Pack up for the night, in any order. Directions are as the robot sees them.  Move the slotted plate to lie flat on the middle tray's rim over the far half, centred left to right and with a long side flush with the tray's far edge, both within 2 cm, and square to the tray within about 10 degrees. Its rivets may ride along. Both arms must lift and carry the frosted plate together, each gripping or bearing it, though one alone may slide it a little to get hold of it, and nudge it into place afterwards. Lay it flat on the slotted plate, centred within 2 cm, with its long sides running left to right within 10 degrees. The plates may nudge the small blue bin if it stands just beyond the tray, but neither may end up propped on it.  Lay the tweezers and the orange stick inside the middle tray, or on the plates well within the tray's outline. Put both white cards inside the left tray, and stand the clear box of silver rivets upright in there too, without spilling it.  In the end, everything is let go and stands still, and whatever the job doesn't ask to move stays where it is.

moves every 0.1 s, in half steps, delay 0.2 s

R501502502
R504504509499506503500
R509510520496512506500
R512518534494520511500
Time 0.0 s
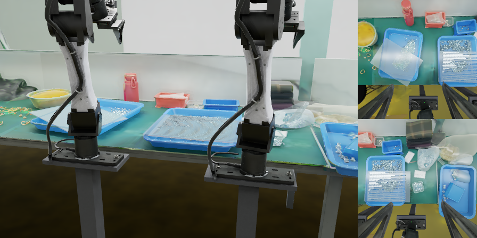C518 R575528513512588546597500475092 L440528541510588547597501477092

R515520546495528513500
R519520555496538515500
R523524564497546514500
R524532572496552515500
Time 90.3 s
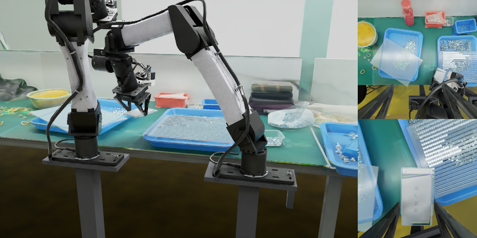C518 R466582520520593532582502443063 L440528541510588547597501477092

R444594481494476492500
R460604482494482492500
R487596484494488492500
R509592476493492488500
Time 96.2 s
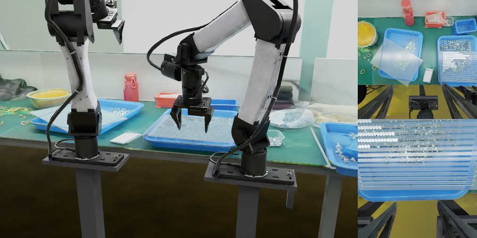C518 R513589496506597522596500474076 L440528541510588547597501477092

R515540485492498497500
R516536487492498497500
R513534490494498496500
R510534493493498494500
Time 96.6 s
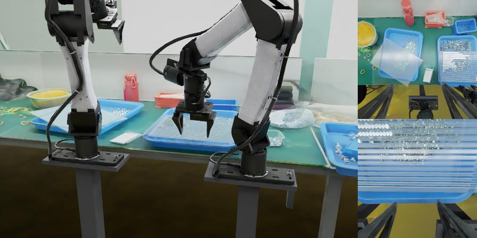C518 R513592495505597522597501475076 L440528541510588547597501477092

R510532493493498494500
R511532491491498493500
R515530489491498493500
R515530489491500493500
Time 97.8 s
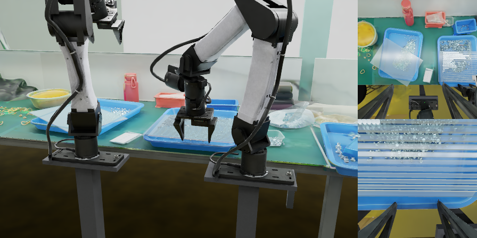C518 R514596495507598519597498475076 L440528541510588547597501477092

R503504497
R506508493
R507514495
R509518496
R504520509
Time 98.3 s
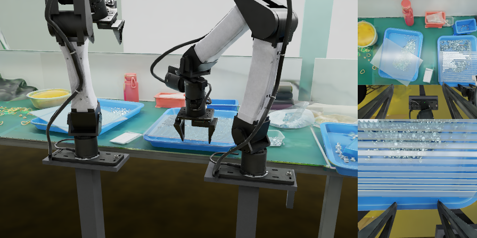C518 R515596495507598519597498475076 L440528541510588547597501477092

R501522522
R501522532
R504514529
R502506540499496498500
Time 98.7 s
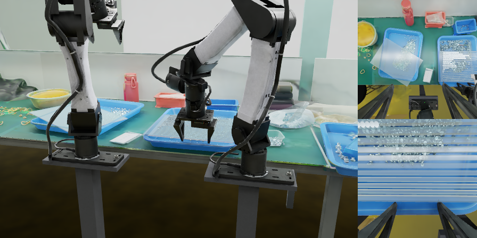C518 R514599497506598519597499474076 L440528541510588547597501477092

R501500554
R502494566507496497500
R504490581511496495500
R505486593517496495500
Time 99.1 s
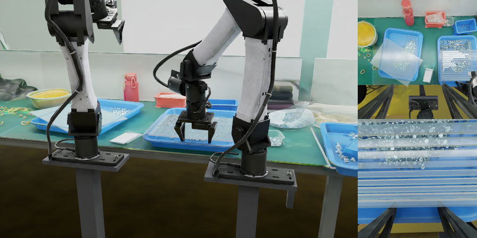C518 R515601499505599512597498475077 L440528541510588547597501477092

R505482593517496495500
R506480591517496495500
R505480589515496494500
R504480590515496496500
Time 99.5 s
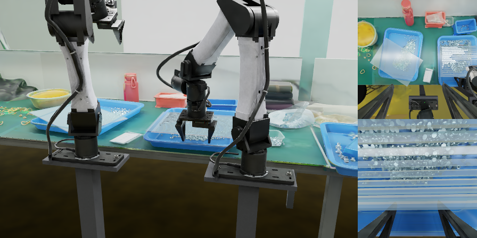C518 R515602508505599512597498476077 L440528541510588547597501477092

R504480585515496496500
R503480573515496496500
R502480566515496496500
R501480563515498496500
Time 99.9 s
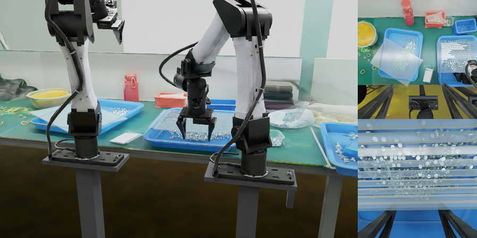C518 R516602515505599513597498477077 L440528541510588547597501477092

R501480563514498496500
R502480560514498496500
R500480556514498496500
R504480555514498496500
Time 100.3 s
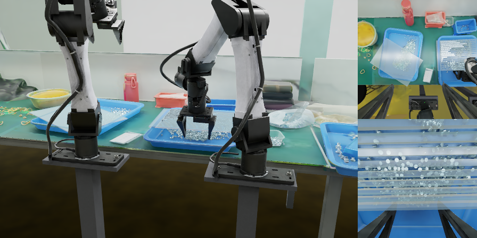C518 R516602519505599513598498478077 L440528541510588547597501477092

R507480556514498498500
R505480552514498498500
R504480546514500496500
R502480540514500496500
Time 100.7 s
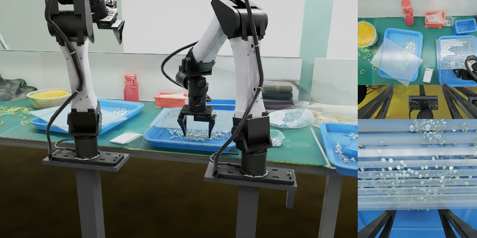C518 R517602521505599514598498479077 L440528541510588547597501477092

R502480540514500496500
R501480539514500496500
R501482539514500496500
R502482534512500497500
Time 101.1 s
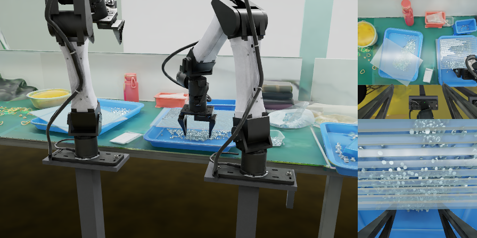C518 R517602523505599515598498479077 L440528541510588547597501477092

R501486522508502499500
R500490515
R499492509
R501494506
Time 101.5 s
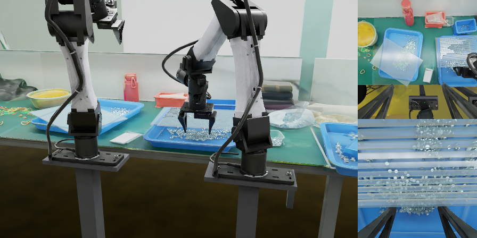C518 R517600526506598518598498479077 L440528541510588547597501477092

R500496504
hold
hold
hold
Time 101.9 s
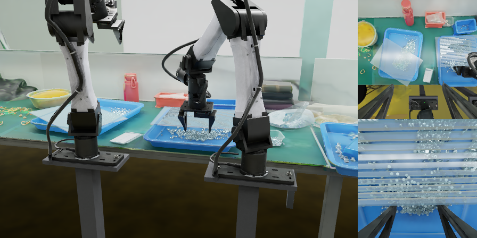C518 R517600526506598519598498479077 L440528541510588547597501477092

hold
R499496487 L489508500500498496500
R499490478 L476518499499494492500
R494470476 L456534504498492481493
R487452475 L445542504498492475493
R482442477 L451540503500494474500
